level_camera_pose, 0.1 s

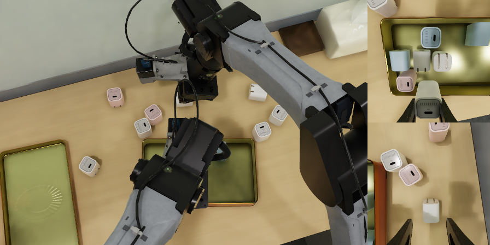R -1 766 332, -34 94 -3, -8 0 100, 46. L -12 753 132, 0 98 18, 100 0 0, 29. Camera 838, 0 95 32, 100 0 0
R500692333466594497492500600046 L497688283500598518600500500029

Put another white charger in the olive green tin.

R500694333466594498492500600048 L497691283500598518600500500019
